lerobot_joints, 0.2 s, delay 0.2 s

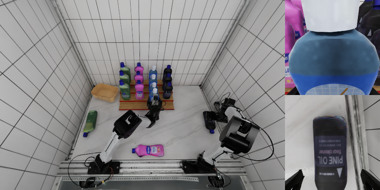R joints -33 97 66 -42 -5 -22, 313 -494 79, 29 -9 -95, -19 -98 3, 92. L joints -48 134 77 57 -47 0, 475 -42 139, 100 0 0, 0 -100 0, 73. Camera -120 54 889, 64 0 -76, 0 -100 -1
{"right_j1.pos": -33.3, "right_j2.pos": 97.2, "right_j3.pos": 66.0, "right_j4.pos": -41.7, "right_j5.pos": -4.7, "right_j6.pos": -21.7, "right_grip.pos": 100, "left_j1.pos": -48.4, "left_j2.pos": 134.0, "left_j3.pos": 76.6, "left_j4.pos": 56.9, "left_j5.pos": -46.6, "left_j6.pos": -0.1, "left_grip.pos": 79}

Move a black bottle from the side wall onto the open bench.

{"right_j1.pos": -32.9, "right_j2.pos": 107.9, "right_j3.pos": 69.3, "right_j4.pos": -41.2, "right_j5.pos": -4.7, "right_j6.pos": -22.2, "right_grip.pos": 100, "left_j1.pos": -47.8, "left_j2.pos": 141.5, "left_j3.pos": 81.2, "left_j4.pos": 59.5, "left_j5.pos": -47.4, "left_j6.pos": -0.6, "left_grip.pos": 62}
